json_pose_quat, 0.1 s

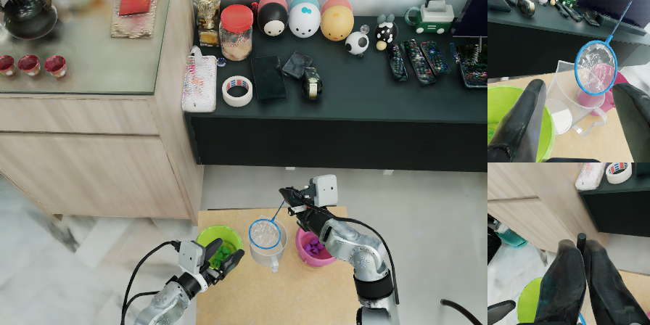R 425 -63 450, 79 49 -37, 31 -83 -45, 4. L 339 75 369, 70 -67 -24, -58 -73 37, 50. Camera 59 32 1295, 46 -1 -89, -5 -100 -2
{"right": {"position": [0.425, -0.063, 0.450], "rotation": [0.287, -0.826, -0.020, -0.484], "gripper": 0.004}, "left": {"position": [0.339, 0.075, 0.369], "rotation": [0.336, 0.773, -0.149, 0.517], "gripper": 0.050}}

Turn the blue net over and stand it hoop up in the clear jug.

{"right": {"position": [0.416, -0.073, 0.456], "rotation": [0.332, -0.796, 0.027, -0.505], "gripper": 0.000}, "left": {"position": [0.339, 0.074, 0.372], "rotation": [0.358, 0.757, -0.141, 0.528]}}
